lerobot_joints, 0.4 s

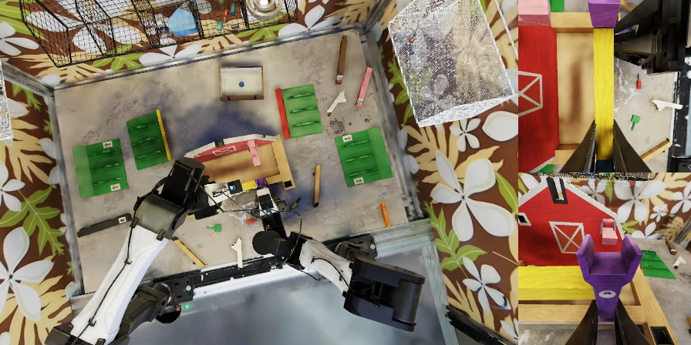R joints 62 91 22 43 57 20, 271 -85 110, 97 4 -25, 6 -100 5, 18. L joints -36 97 80 -56 20 47, 268 37 151, 2 -43 -90, -100 -6 1, 20. Camera 248 -70 867, 8 -2 -100, -21 -98 0
{"right_j1.pos": 62.1, "right_j2.pos": 91.3, "right_j3.pos": 22.4, "right_j4.pos": 43.1, "right_j5.pos": 57.2, "right_j6.pos": 19.9, "right_grip.pos": 19, "left_j1.pos": -36.2, "left_j2.pos": 97.4, "left_j3.pos": 80.1, "left_j4.pos": -55.8, "left_j5.pos": 20.0, "left_j6.pos": 47.0, "left_grip.pos": 21}

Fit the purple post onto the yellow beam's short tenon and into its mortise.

{"right_j1.pos": 60.9, "right_j2.pos": 93.5, "right_j3.pos": 20.7, "right_j4.pos": 47.5, "right_j5.pos": 55.5, "right_j6.pos": 21.9, "right_grip.pos": 0, "left_j1.pos": -37.8, "left_j2.pos": 99.8, "left_j3.pos": 83.1, "left_j4.pos": -58.5, "left_j5.pos": 17.2, "left_j6.pos": 46.3, "left_grip.pos": 0}
